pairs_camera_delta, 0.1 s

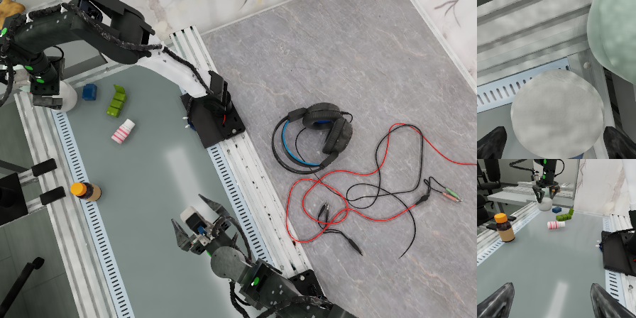R -117 122 730, -67 -63 40, 72 -67 16, 81. L -522 -194 889, -20 28 94, -10 -96 26, 96. Camera 876, 0 -25 -97

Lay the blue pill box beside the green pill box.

R: position x=+0 y=+0 z=+0 rotation rx=-0.1 ry=+0.1 rz=+0.0 grip=-1 | L: position x=+11 y=-18 z=-49 rotation rx=+0.3 ry=-3.2 rz=+1.8 grip=-4
